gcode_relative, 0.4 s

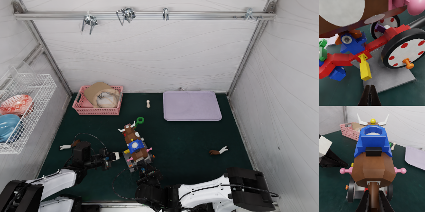R 162 3 167, 89 37 -27, 42 -89 17, 16. L 238 134 92, 42 -82 -39, -87 -24 -44, 0. Camera -125 -61 900, 65 -1 -76, -1 -100 0

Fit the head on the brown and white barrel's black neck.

T1 G91 G1 X0.1 Y0.4 Z-0.1 A-0.2 B0.0 C0.1 S0.0
T2 G91 G1 X0.0 Y0.1 Z-0.1
